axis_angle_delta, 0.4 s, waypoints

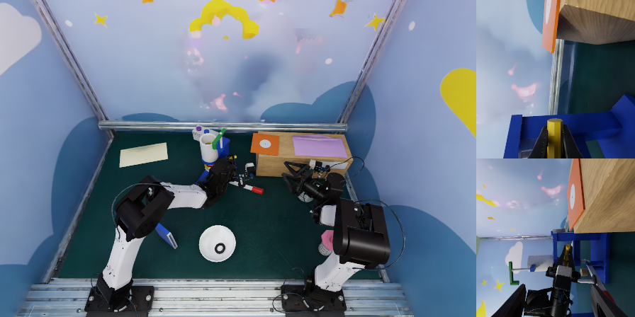R 388 -245 183, 71 70 -4, -4 -2 -100, 66. L 482 -41 139, 95 -25 -20, -23 -9 -97, 14. Camera -131 -47 880, 63 -2 -77, -1 -100 2

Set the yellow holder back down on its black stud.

right position: 0.0 -0.1 0.0; rotation: 0.59 0.79 0.16 0.3; gripper: 6.7
left position: 0.1 0.0 -1.1; rotation: 0.67 0.72 0.17 0.6; gripper: 0.0
